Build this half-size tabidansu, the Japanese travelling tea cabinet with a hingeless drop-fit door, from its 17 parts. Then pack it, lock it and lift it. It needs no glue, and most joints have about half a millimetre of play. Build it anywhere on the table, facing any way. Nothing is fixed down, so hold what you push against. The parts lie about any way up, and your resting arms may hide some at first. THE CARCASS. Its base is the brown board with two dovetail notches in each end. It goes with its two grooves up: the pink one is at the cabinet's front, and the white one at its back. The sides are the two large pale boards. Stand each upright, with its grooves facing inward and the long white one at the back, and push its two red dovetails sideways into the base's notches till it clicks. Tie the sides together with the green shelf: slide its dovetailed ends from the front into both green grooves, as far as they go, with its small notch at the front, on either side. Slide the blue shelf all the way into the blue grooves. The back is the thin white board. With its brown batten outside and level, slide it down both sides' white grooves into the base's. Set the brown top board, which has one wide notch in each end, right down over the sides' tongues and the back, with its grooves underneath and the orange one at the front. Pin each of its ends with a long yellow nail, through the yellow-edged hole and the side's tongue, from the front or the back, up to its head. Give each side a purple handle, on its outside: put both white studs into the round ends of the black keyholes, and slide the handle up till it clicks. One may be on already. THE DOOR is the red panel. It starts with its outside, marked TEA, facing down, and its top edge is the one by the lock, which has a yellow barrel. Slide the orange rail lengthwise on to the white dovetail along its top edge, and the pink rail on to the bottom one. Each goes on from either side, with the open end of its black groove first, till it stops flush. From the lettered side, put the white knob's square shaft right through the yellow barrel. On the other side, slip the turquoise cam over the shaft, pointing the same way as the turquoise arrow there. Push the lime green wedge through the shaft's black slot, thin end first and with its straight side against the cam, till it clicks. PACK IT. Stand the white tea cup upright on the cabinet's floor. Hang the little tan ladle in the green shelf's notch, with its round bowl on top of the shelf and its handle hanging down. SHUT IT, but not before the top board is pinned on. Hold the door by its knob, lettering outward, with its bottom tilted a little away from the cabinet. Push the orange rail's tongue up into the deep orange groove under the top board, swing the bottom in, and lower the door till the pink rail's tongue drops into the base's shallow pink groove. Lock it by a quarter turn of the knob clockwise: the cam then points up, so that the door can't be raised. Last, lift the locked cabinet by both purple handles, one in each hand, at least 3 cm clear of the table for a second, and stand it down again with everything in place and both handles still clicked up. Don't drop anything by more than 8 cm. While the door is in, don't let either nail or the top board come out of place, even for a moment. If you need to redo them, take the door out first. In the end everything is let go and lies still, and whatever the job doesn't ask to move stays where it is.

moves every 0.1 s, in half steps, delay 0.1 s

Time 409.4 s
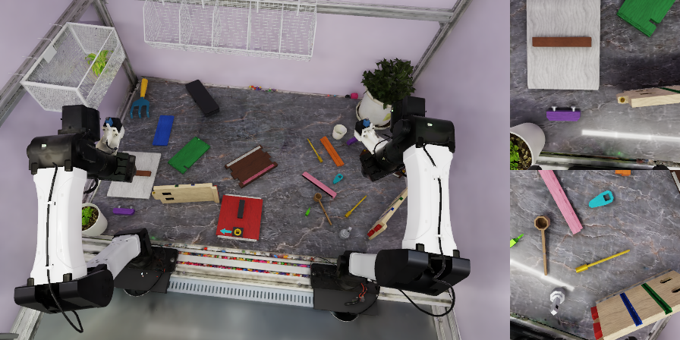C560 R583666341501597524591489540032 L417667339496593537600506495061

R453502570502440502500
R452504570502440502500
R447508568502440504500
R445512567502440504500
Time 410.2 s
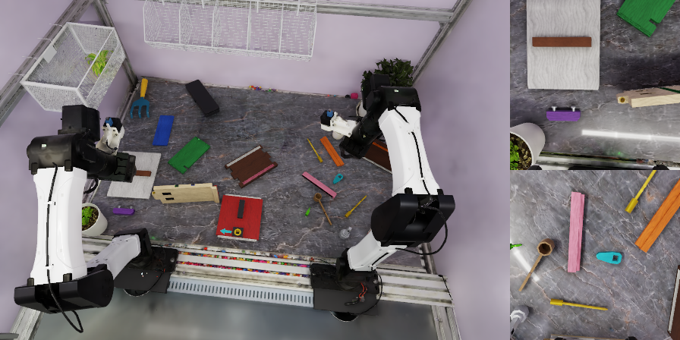C560 R572672361491598515555492583032 L417667339496593537600506495061

R432528556501442508500
R429530552501442508500
R427532550501442508500
R427534548501440510500
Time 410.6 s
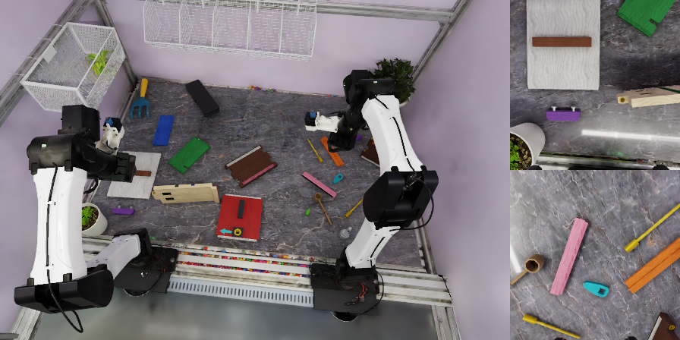C560 R564678370487599511530494595032 L417667339496593537600506495061

R425538545499440510500
R422542541499440510500
R420546537499440510500
R417548533499440512500
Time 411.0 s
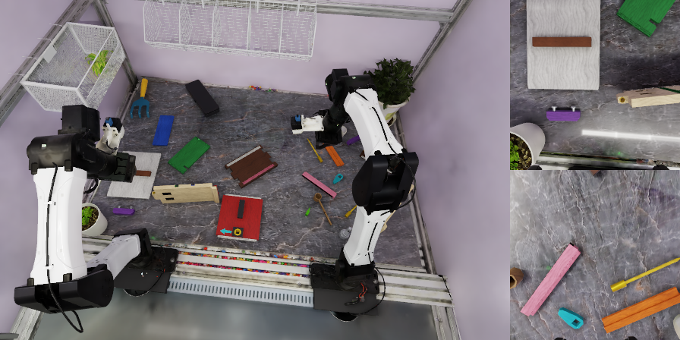C560 R555686377484599505503496600032 L417667339496593537600506495061

R417552529499442512500
R417554528499442512500
R416556520497442512500
R419554515498446514500
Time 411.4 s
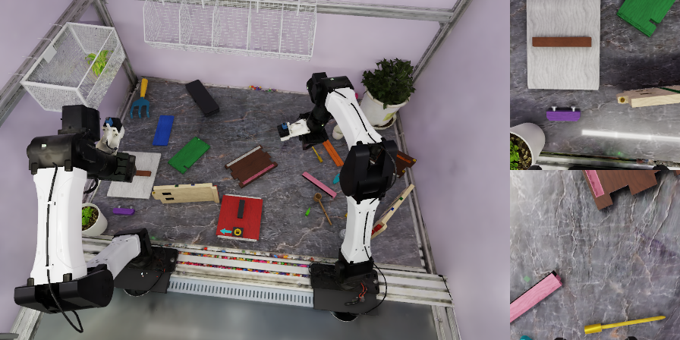C560 R545696382481598498475497597032 L417667339496593537600506495061

R435538509497458512500
R444532502497466510500
R452526501497472510500
R453528497495474509500
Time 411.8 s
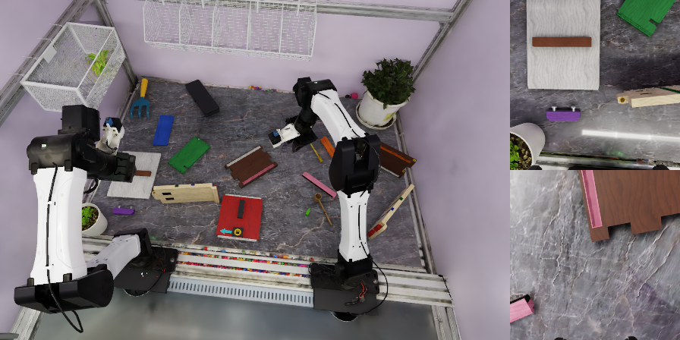C560 R538703385480598494456497590032 L417667339496593537600506495061

R455528495493478509500
R463520494495484507500
R467516492495488507500
R469512491495490507500
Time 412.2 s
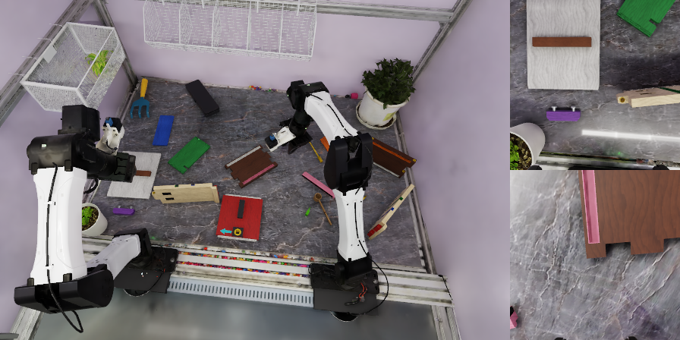C560 R535707385480598491448497586032 L417667339496593537600506495061

R469516491492490505500
R467520492492490505500
R467520490491490505500
R470518485491490505500
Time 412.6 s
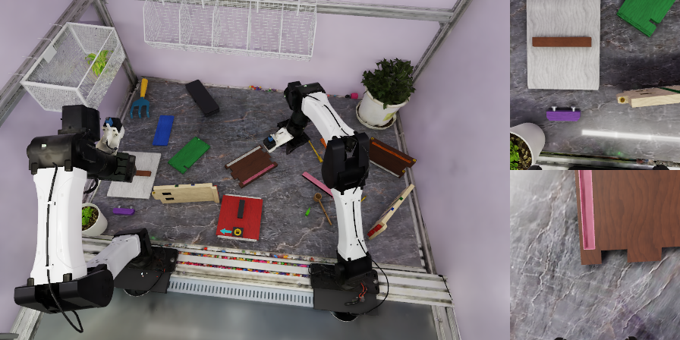C560 R533709386480598490445498584032 L417667339496593537600506495061

R474510487492492505500
R478506484492494505500
R478504484492496505500
R478504486492496505500
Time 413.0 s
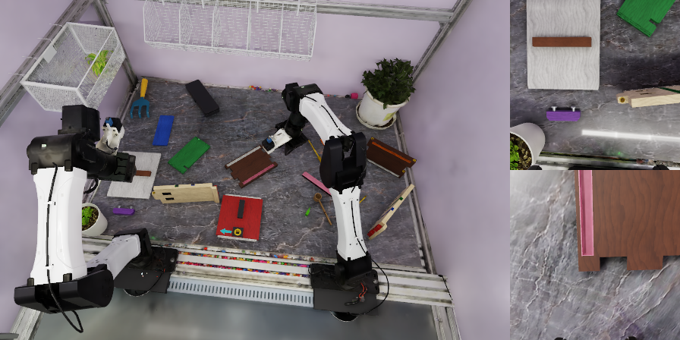C560 R532710386481598489443498582032 L417667339496593537600506495061

R480504486492498505500
R480504486492498505500
R482504486492498505500
R488502487494498503500
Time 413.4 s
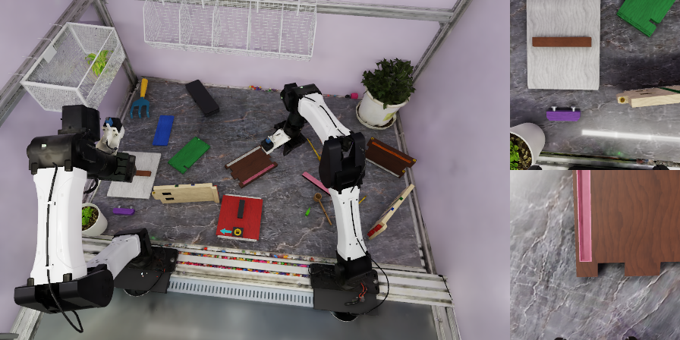C560 R530711386480597488443498582032 L417667339496593537600506495061

R495500491
R499498494
hold
hold
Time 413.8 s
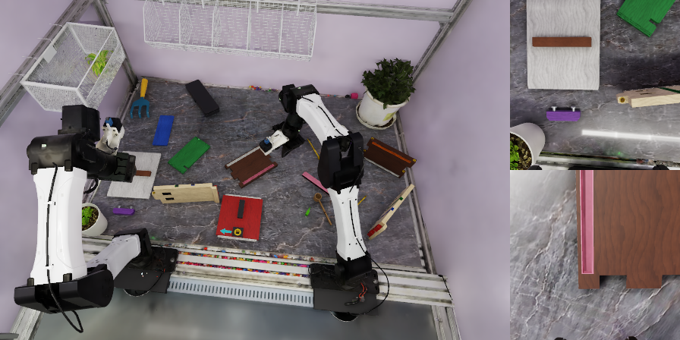C560 R529711384479597486442499582032 L417667339496593537600506495061

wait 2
R500514498
R495528494500502500500
R493542491
R489542493
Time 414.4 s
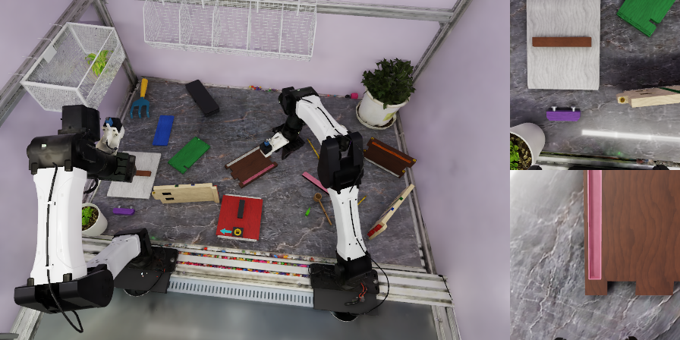C560 R529714383479596483442502581032 L417667339496593537600506495061

R488522503506502501500
R489512511510502503500
R488508515510502503500
R491514509508504503500
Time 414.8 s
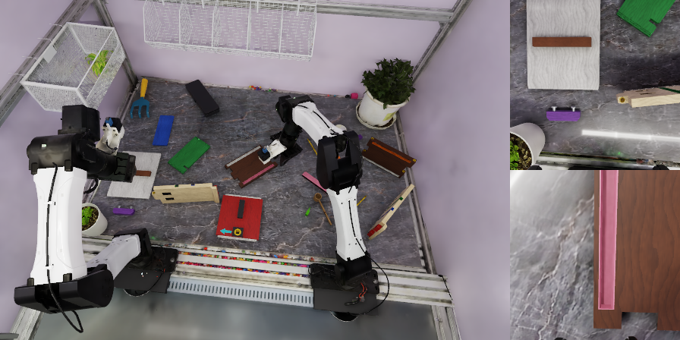C560 R528720381480596481442504581032 L417667339496593537600506495061

R493508507508504503500
R493508507506502503500
R491504509508502503500
R491504509508502503500
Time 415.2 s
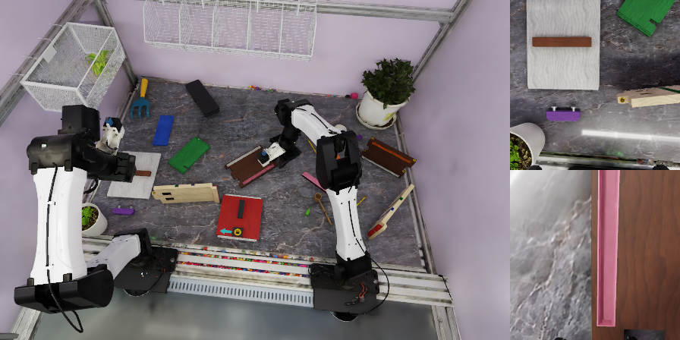C560 R528723380480596482442503581032 L417667339496593537600506495061

R491508505506502501500
R492508505506502501500
R493504507506502501500
R497502506506504501500
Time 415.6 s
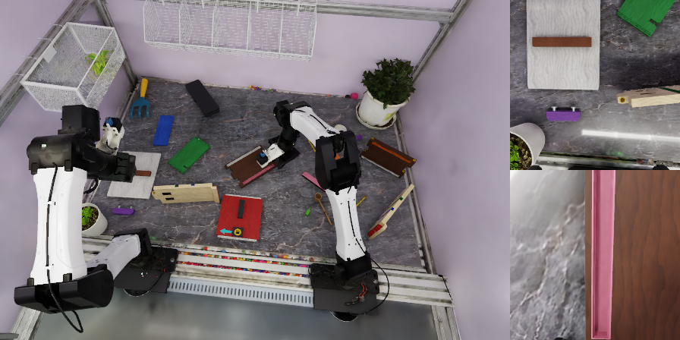C560 R527725380480596483441502581032 L417667339496593537600506495061

R497498506506504501500
R499498506
R497496506
R497494506
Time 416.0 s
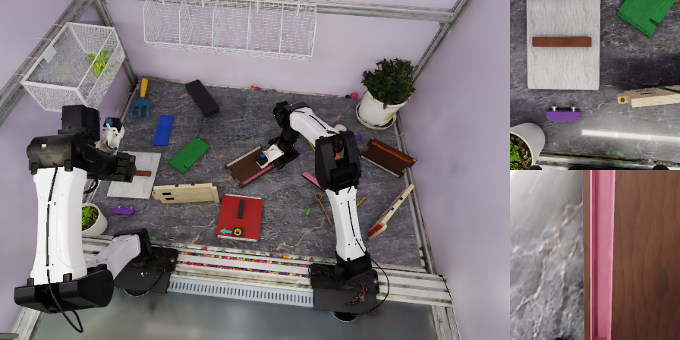C560 R527726380480596483442502581032 L417667339496593537600506495061

R497496506
R499496506
R499494506
R499496506
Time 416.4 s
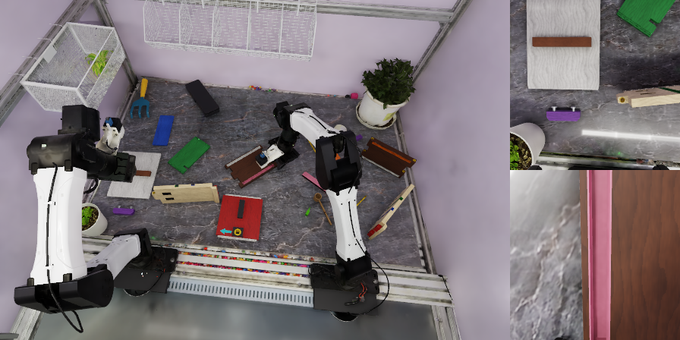C560 R527726380479597484443501582032 L417667339496593537600506495061

R498496504
R500494502
R502494500
R502496500
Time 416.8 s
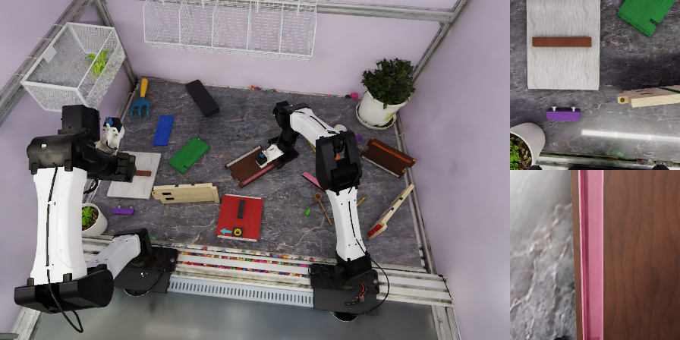C560 R526726381479597485443500582032 L417667339496593537600506495061

R502496500
R502496500
R502496500
R502496500
R502496500
R502496500
hold
R502498498498498500468
R502500498498500500468
R502500500498500500484
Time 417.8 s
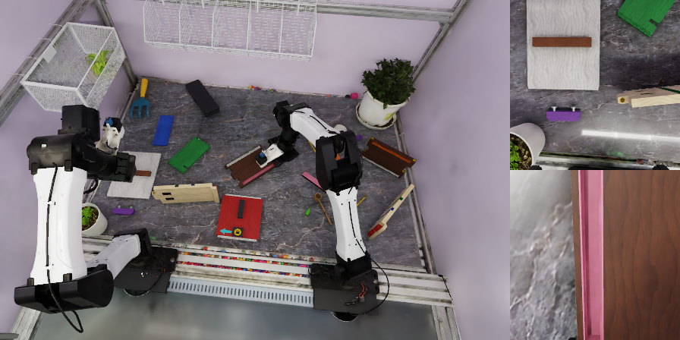C560 R526726381479597486443500582017 L417667339496593537600506495061

R502500498498500500483
R502500498498500500483
R502500500
hold
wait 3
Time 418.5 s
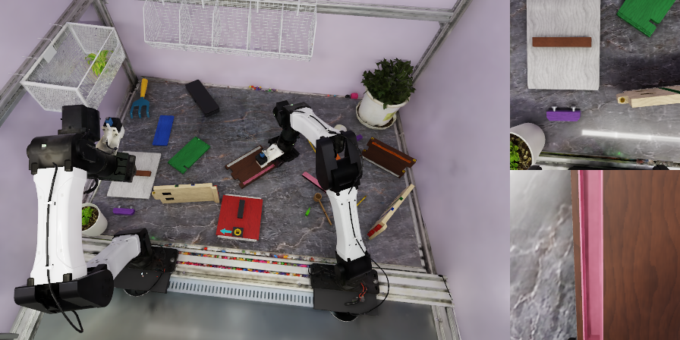C560 R527725381479597485443501582018 L417667339496593537600506495061

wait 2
R498504500
R496504500
R496504500
R498504500
R498504498
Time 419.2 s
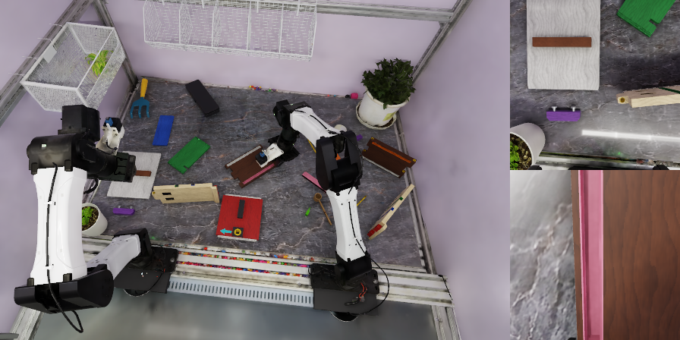C560 R526725381479597485443500582018 L417667339496593537600506495061

R498504498
R498504498
R500504498
R498504498
R498504498
R498504498
R500504498
R500504498
R500504500
R500504500
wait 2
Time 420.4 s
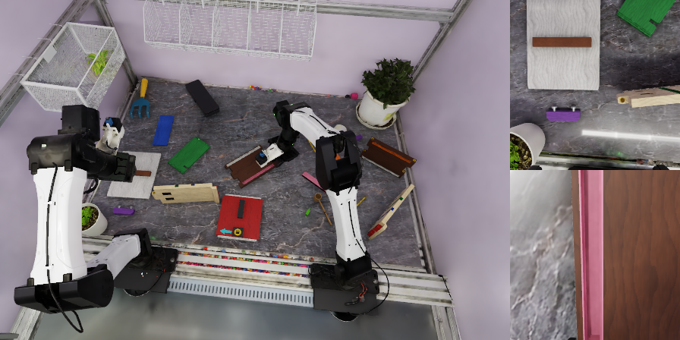C560 R526725381479597485443500582018 L417667339496593537600506495061

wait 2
R498480498500506502490
R496462496496512502490
R489460507501526506490
R484458518505538509490
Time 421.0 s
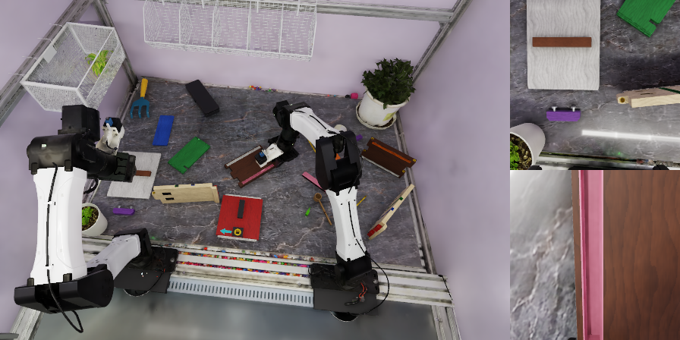C560 R526725381478596484445501583018 L417667339496593537600506495061

R486464520505548509490
R488464521507554509490
R492458521509556507490
R499460524511558505490
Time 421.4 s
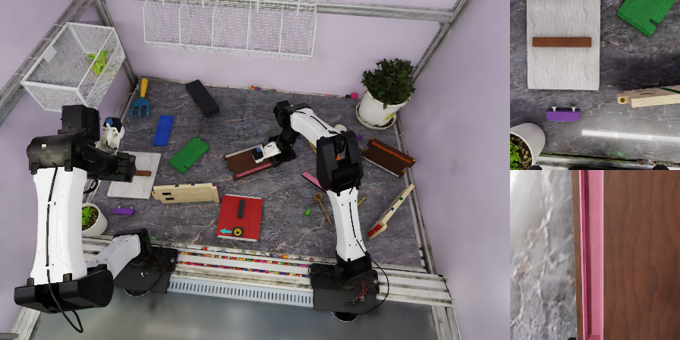C560 R524725381474596487463503593018 L417667339496593537600506495061

R501460526512560503490
R503462528514560502490
R503460530514560500490
R504460532516560500490
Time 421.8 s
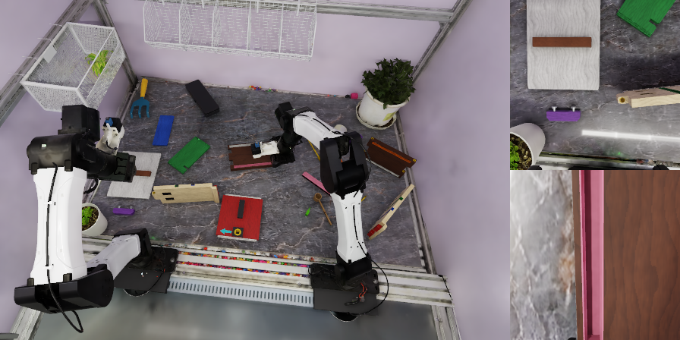C560 R524725381471596493489504599018 L417667339496593537600506495061

R504460532518560500490
R506460532518562500490
R506460534518562500490
R504460536518562500490
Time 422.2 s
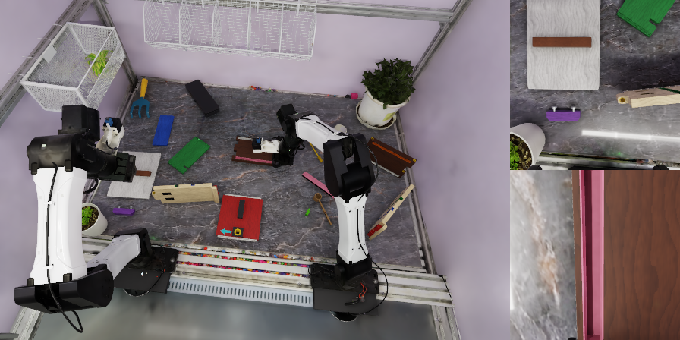C560 R526724381472596500518505598018 L417667339496593537600506495061

R502460534520560500490
R500460532520560500490
R500458532520560500490
R500458534520560500490
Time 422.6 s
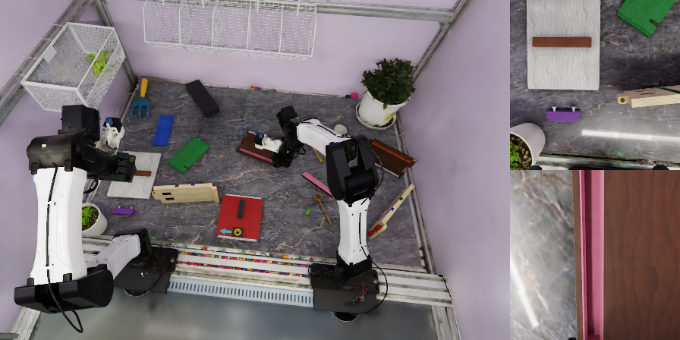C560 R527724381475596507544505590017 L417667339496593537600506495061

R502458534520560500490
R504458534522560500490
R506458532522560500490
R506458532522562500490
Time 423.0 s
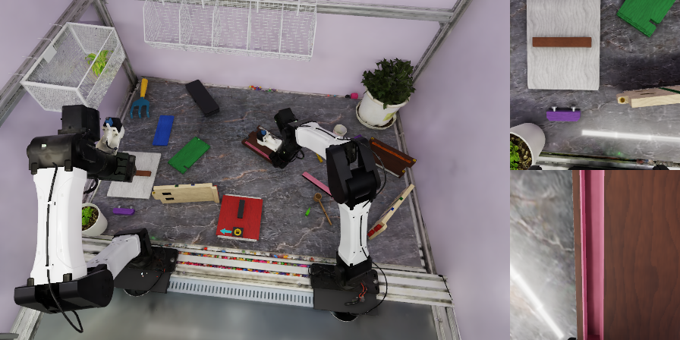C560 R527724381479597513566504575017 L417667339496593537600506495061

R506458532522558500490
R504458534522554500490
R501466528520544500490
R501474524518534500490
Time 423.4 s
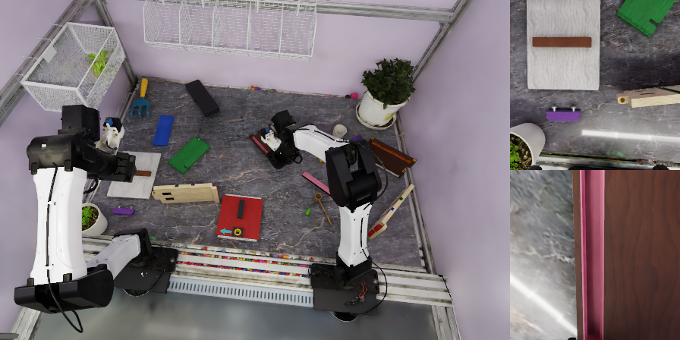C560 R527724381483597518582504557017 L417667339496593537600506495061

R502480518518522498490
R506484513514514496490
R511486511511510495490
R513490507509506493490
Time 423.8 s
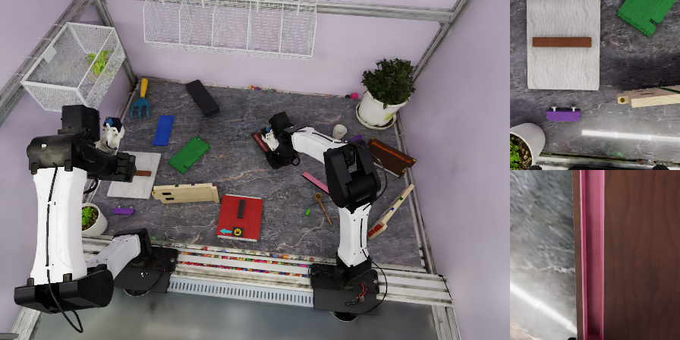C560 R526725381484596521587504550017 L417667339496593537600506495061

R512496503507504493490
R512500499505504493490
R514500500505504493490
R514500500505504493490
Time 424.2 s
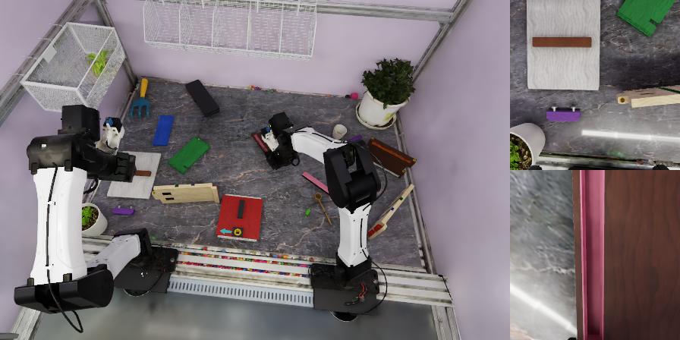C560 R526725381484596521587503550017 L417667339496593537600506495061

R514500500505504493490
R514500500505504493490
R514500500505504493490
R514500500505504493490
R514498500503504494490
R510496501504504496490
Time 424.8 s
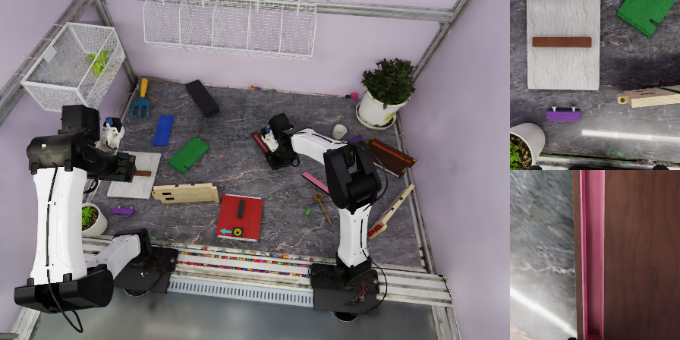C560 R526725381485596523587502550017 L417667339496593537600506495061

R506496501
R504494502
R502494504
R502494504
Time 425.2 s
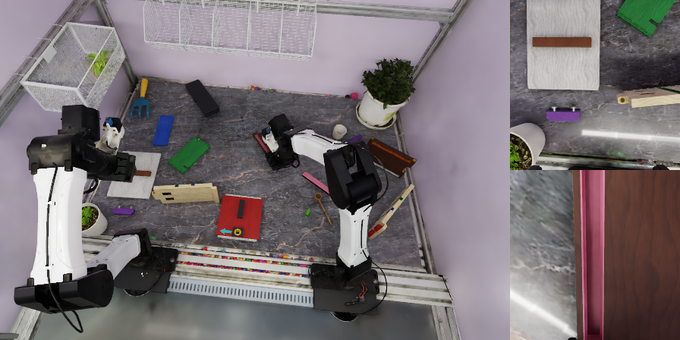C560 R526726381486596523587501549017 L417667339496593537600506495061

R502494502
R502494504
R502494504
R500494502
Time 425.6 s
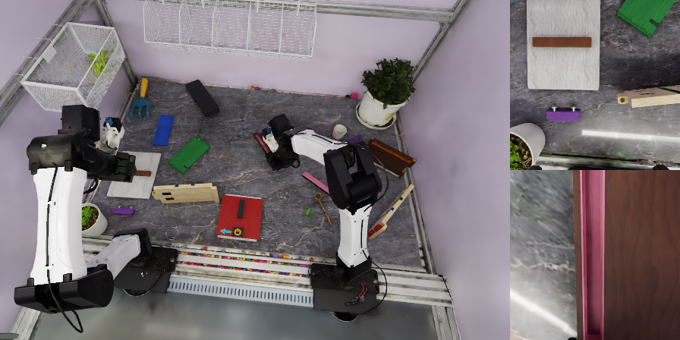C560 R527726381487596523588501548017 L417667339496593537600506495061

R498496502
R498496502
R496496504
R498496504
R496496504
R496496504
R496496504
R496496504
R496496504
R496496504
R496500504
R496506504
R496506504
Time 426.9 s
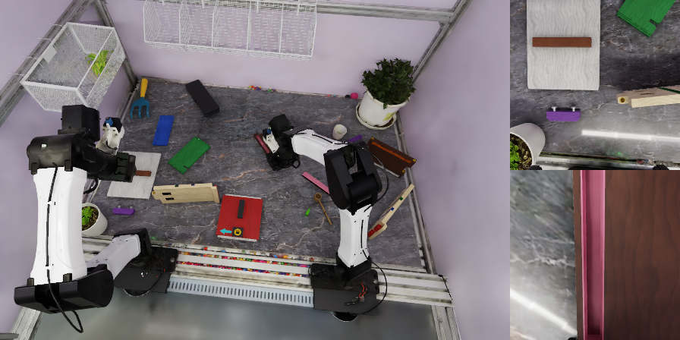C560 R527726380488597523587500548017 L417667339496593537600506495061

R496504504
R496504504
R496506504
R496504504
R496504504
R497506506
R497504506
R500500500500500500490
R500500500
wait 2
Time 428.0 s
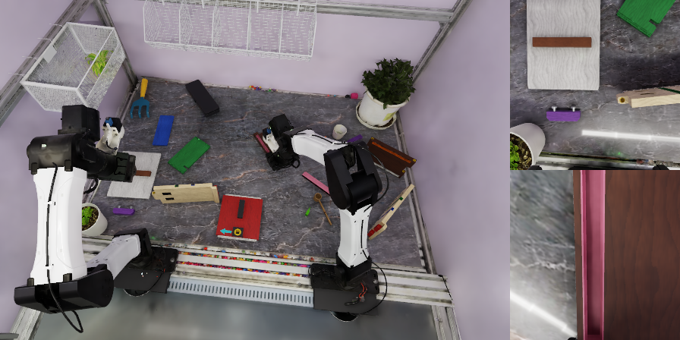C560 R527726381487596524587500548018 L417667339496593537600506495061

R502500498500500500518
R502500498500500500518
R500500498498500500516
R501500494
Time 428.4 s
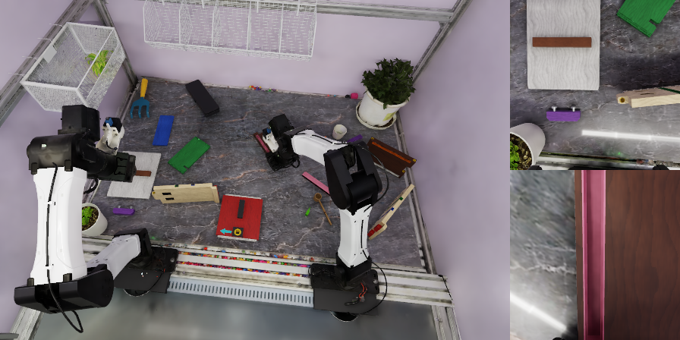C560 R527726381487596524587500549034 L417667339496593537600506495061

R501500494
R501500494
R502500496
R501500494
R502500496
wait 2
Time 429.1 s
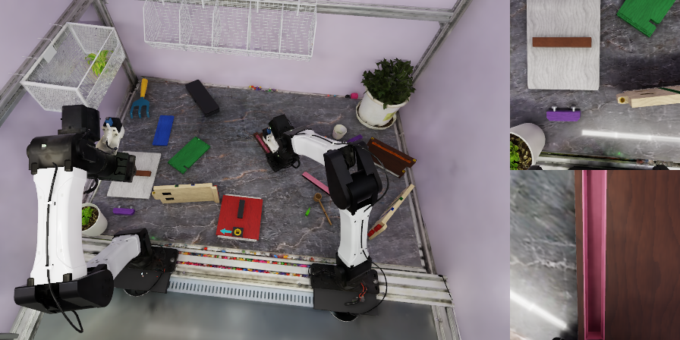C560 R527726380487596523587500549034 L417667339496593537600506495061

hold
hold
R498498504
R498498502
hold
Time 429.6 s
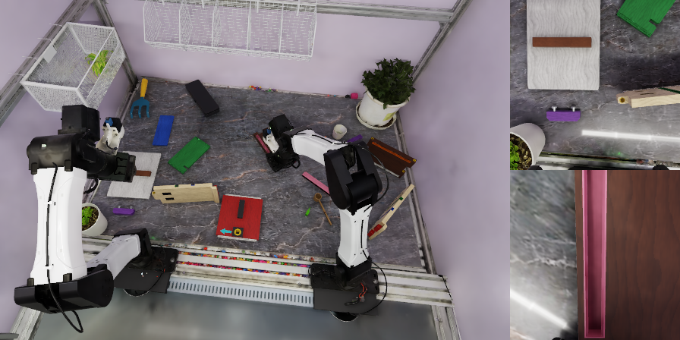C560 R527726380487597523587500549034 L417667339496593537600506495061

hold
hold
R502494496 L502506498496488498473
R505486489498500498500 L502510498493478495473
R508480485496500496500 L506516495491464489486
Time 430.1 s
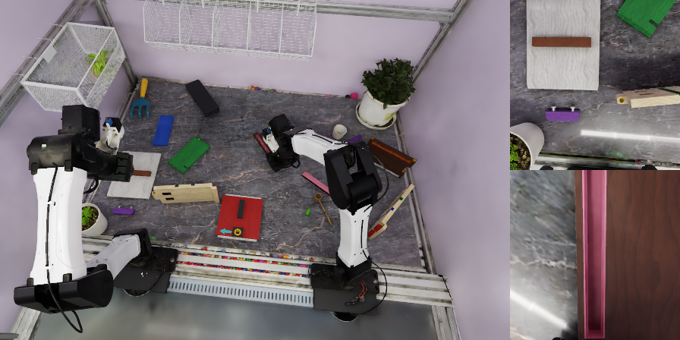C560 R527725380487597523587500549034 L418667339496593537600505497041

R512474481494500497500 L505520493488454487500
R514466482 L511528493484448484500
R514460482498504498500 L513534492480444482500
R529444489502508502500 L515538494478440480500
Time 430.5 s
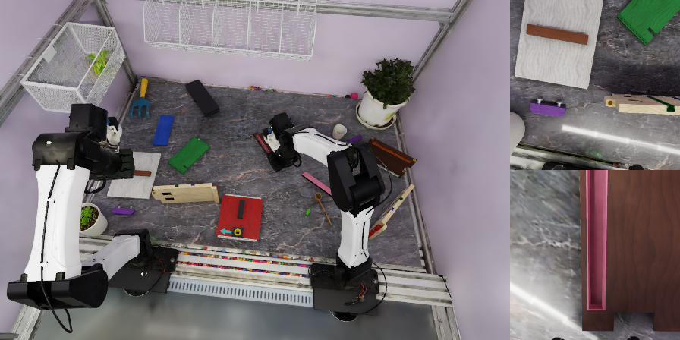C560 R528722378488597521587500549034 L420667340497594535599498514034

R542430495508512503500 L517540494477440478500
R549430503513514505500 L522540496477440476500
R547440503513514505500 L524540497479440474500
R532474494504510502500 L526538499479442474500
